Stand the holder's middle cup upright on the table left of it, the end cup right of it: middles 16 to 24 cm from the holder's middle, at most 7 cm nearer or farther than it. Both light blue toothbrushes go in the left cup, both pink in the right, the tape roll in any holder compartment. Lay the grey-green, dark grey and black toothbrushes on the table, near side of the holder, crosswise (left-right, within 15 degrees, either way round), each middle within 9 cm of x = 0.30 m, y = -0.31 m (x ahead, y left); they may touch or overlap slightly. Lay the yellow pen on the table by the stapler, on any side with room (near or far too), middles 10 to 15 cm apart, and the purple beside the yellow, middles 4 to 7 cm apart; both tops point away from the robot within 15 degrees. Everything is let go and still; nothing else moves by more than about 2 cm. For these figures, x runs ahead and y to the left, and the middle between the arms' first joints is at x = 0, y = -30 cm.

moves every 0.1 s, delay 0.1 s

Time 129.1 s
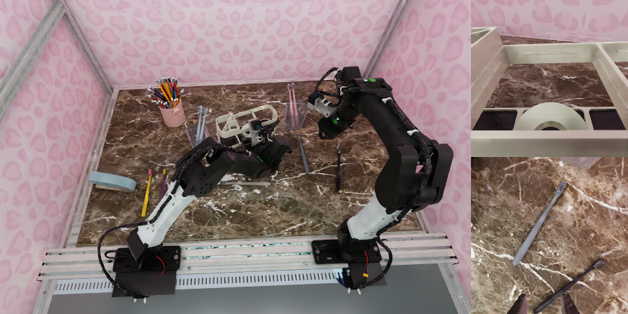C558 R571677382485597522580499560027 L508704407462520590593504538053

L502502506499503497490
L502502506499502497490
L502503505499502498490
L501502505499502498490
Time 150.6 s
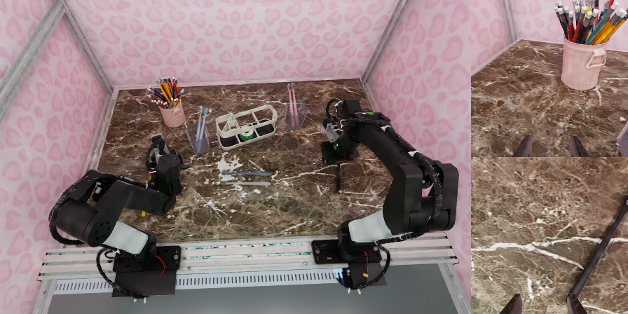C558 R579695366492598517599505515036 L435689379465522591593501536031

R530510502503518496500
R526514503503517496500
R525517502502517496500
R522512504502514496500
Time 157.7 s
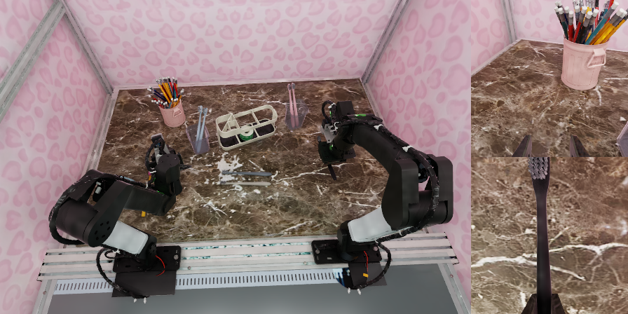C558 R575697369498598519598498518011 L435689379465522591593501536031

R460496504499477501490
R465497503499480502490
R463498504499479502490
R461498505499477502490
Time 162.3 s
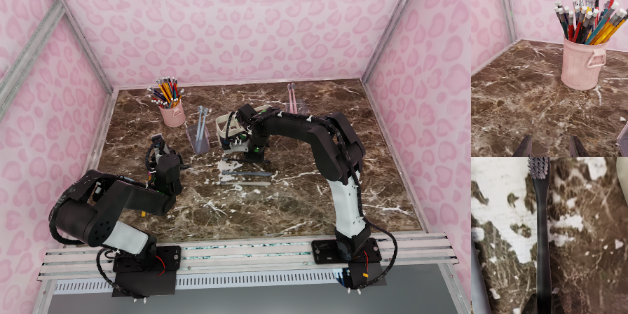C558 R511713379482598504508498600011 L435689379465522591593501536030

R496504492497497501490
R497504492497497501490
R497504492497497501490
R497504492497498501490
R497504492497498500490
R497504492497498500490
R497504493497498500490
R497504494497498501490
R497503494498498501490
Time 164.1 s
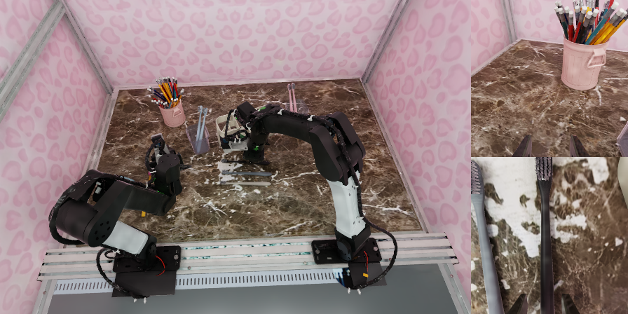C558 R511706377483598501507500600032 L435689379465522591593501536030

R526442461499498502511
R523461465499498502508
R518481471497498500500
R511495480496498500500
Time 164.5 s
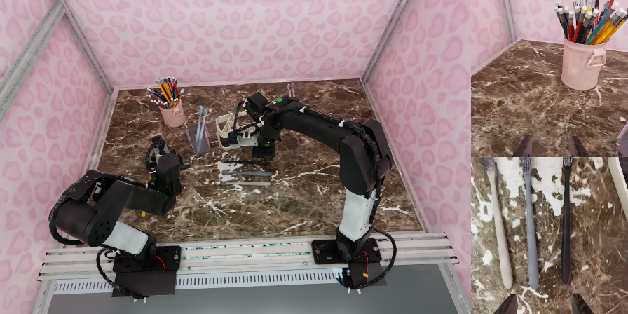C558 R517692370481598504507497600043 L435689379465522591593501536030

R508499484497498500500
R508495485
R506491487
R504489490500498503500
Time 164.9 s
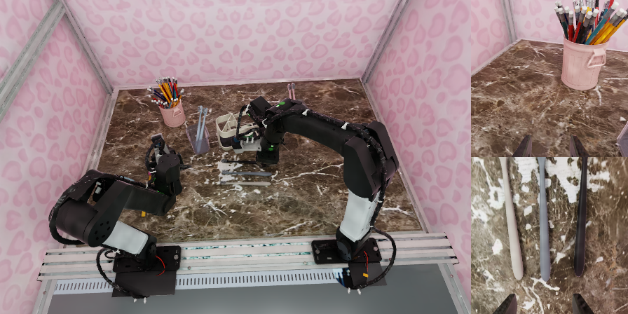C558 R521693366483599501507500600044 L435689379465522591593501536030

R502490492
R501492493
R501493494
R501493494
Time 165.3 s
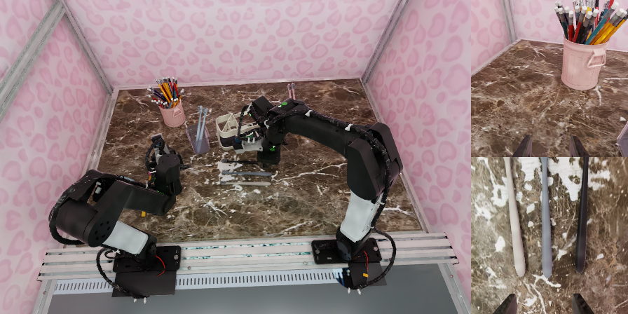C558 R521693366482598502507499600044 L435689379465522591593501536030

R501493494
R501493494
R501493494
R501494494
R501495496
R501498497
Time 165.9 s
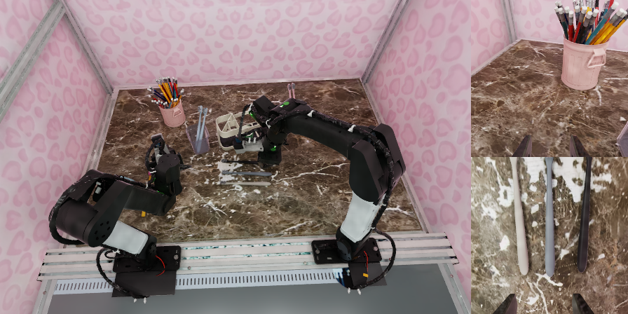C558 R521691364480598501505500600044 L435689379465522591593501536030

hold
hold
hold
hold
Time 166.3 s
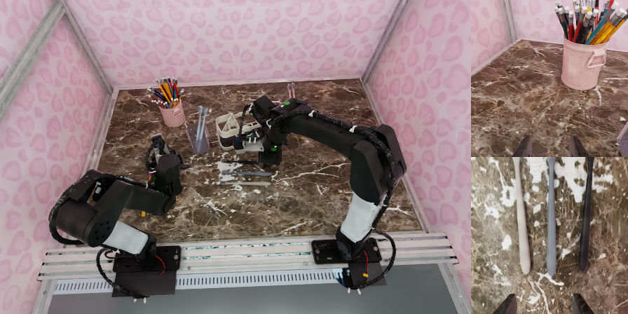C558 R521691364480598501505500600044 L435689379465522591593501536030

hold
hold
hold
hold
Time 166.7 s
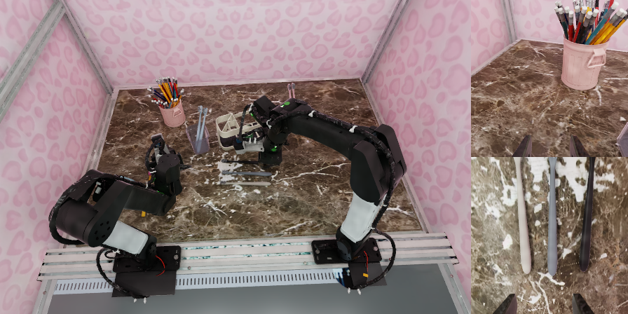C558 R521691364480598501505500600044 L435689379465522591593501536030

hold
hold
hold
hold
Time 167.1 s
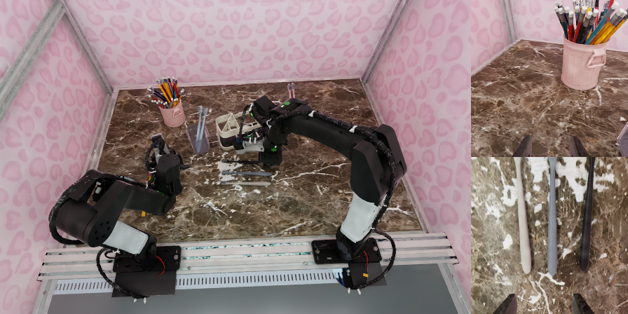C558 R521691364480598501505500600044 L435689379465522591593501536030

done
